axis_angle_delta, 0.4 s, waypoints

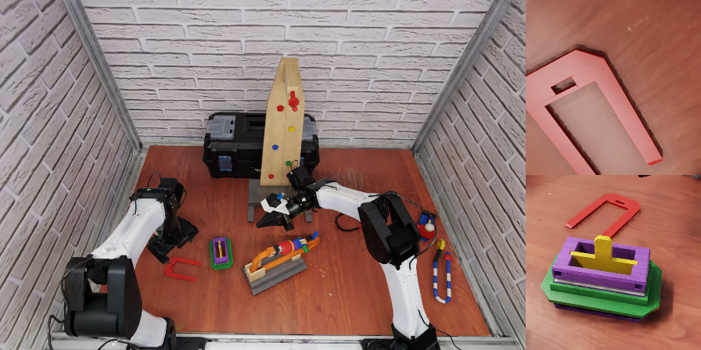R 330 64 93, -34 88 -34, 93 37 3, 0. L 244 301 94, -2 1 -100, 78 -62 -2, 78. Camera -116 65 887, 63 -1 -78, 1 -100 1

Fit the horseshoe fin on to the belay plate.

right position: 0.0 0.0 0.0; rotation: 0.85 0.27 0.44 0.1
left position: -1.3 2.6 -0.6; rotation: -0.01 -0.05 1.00 28.8; gripper: 7.9
